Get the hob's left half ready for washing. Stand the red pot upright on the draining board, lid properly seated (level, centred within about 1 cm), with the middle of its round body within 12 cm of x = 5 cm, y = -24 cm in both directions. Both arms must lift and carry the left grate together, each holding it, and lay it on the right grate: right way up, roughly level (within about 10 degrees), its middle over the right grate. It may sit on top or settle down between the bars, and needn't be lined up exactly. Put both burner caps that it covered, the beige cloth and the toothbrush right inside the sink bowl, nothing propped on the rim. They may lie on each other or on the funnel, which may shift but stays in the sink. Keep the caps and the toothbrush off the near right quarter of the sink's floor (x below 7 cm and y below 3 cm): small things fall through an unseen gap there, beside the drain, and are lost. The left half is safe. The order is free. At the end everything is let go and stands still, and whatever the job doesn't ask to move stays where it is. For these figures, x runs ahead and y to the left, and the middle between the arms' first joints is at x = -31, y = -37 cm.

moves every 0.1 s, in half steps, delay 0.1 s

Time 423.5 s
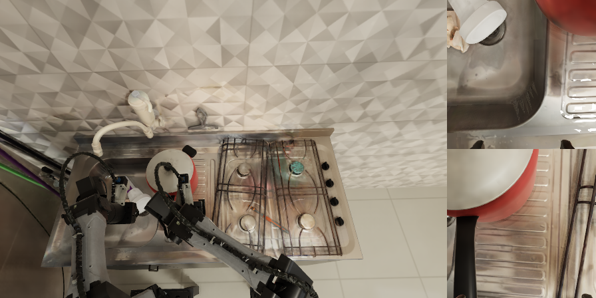C561 R475693299494589545600505505074 L416704297505598519600494504041

R641522556488502517460 L681484458489500481500
R625532565489498518477 L678496470488498484500
R620542572491496519500 L674506481488496484500
R614548575491494519500 L662520513488494484500
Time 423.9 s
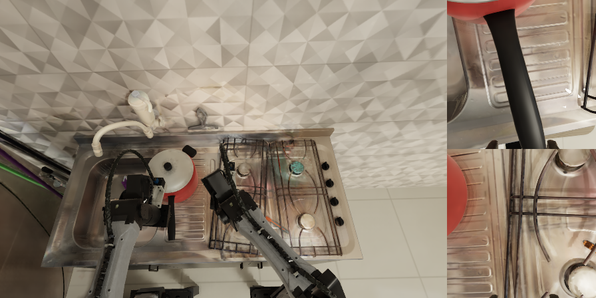C561 R505697308493591540599511492033 L448701294514598514599487493033

R611546578492492521500 L653530544491492485500
R609546584495490522500 L626536576493492485500
R609556584492490521500 L603526598502494486500
R593552578491488519500 L570514589507494486500
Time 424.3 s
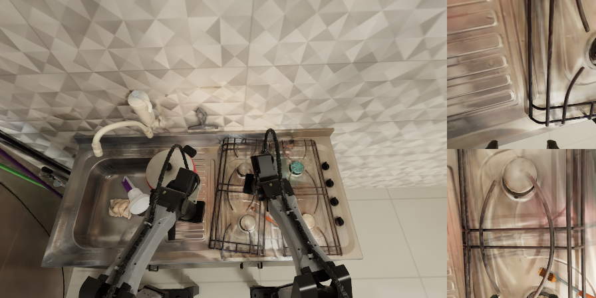C561 R530704320487592537597520484033 L473709299519598504598481490033

R579536576496488520500 L548508570508496488500
R549520563500488515500 L527498540507496492500
R531516547501488513500 L515494522505498496500
R506514528500488509500 L509492509
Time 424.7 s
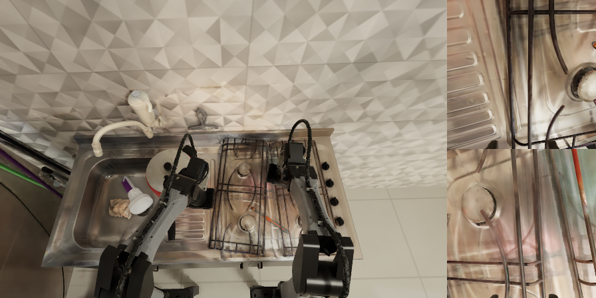C561 R546710330482592534595526481033 L479712309523597505597477492033

R495512518499490507500 L507492506
R490512511499492507500 L506494504
R492512510498494505500 L504494505
R493512510498494505500 L503496503
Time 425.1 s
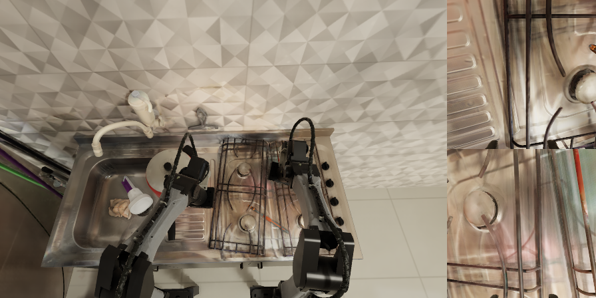C561 R547710331479591535595528484033 L480711309524597506597477492033

R493512510498496505500 L503496503
R495512509497496503500
R498506505
R500500504
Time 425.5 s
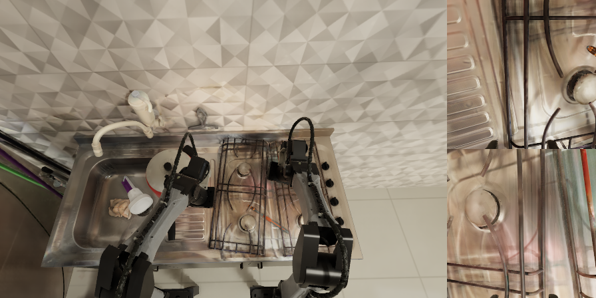C561 R546712332477591533595529486033 L480711310524597506597476493033

hold
hold
hold
R500502496
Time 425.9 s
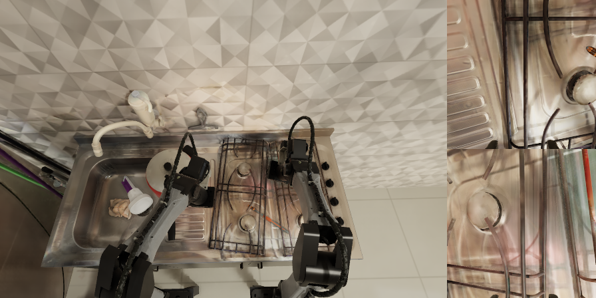C561 R546712333476591534595529487033 L480711310524597507597476493033

R500502496
R499502498
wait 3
R494522507 L506522504
R489542514 L515544508
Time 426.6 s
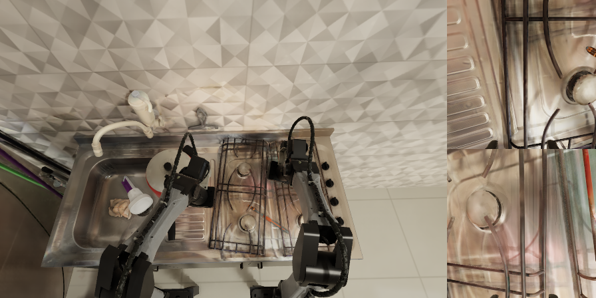C561 R546712333476591533595529487033 L480711310524597507597476493033

R477578526500502500500 L531588514
R468606535 L540632515
R461616536502504499500 L539642513
R465610538 L533630518
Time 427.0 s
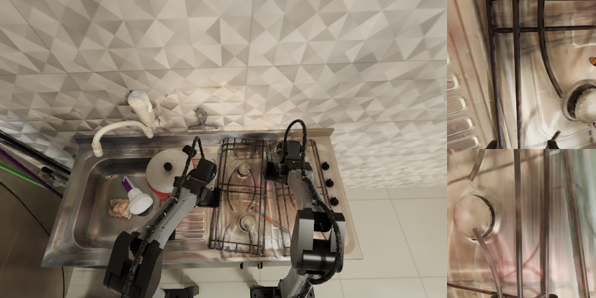C561 R544724336476592531594530486033 L486723312525597506597476491033

R476576538506506499500 L523592520506496499500
R484550536508506498500 L516568519508496498500
R489522525508504498500 L505542511504496500500
R493506519508502498500 L499530503
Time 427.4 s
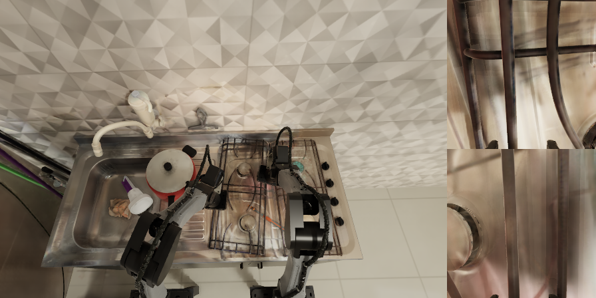C561 R540737340476592530594530485033 L491736314526596507596475492033

R495498513508502498500 L493524494
R495500509 L491522491
R494500505 L490522487496500506500
R495502503 L489522485496500506500
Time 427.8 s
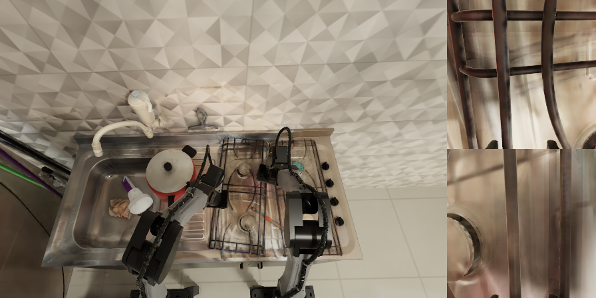C561 R540737342476591533594530485033 L491736316527596509596474492033

R495504498 L489522485496500506500
R496504495 L490516489495500504500
R499504494497500499467 L494508496499500503468
R500502496497500499467 L498500501501500502468
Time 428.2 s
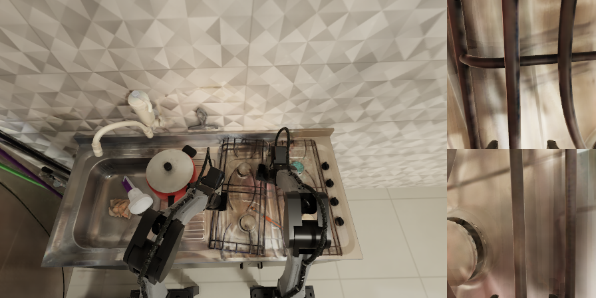C561 R539738342477591534594530485022 L490739314525596507597475492023

R501500497500500500488 L498498501500500500488
R501500497498502501495 L500498500500500500495
R501500497498502501495 L500498500500500500495
R501500497498502501495 L500498500500500500495
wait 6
R500472504503502501495 L504472505501500497495
R499444512505502502495 L506446508505500496495
R497400517510502502495 L510406513506500495495
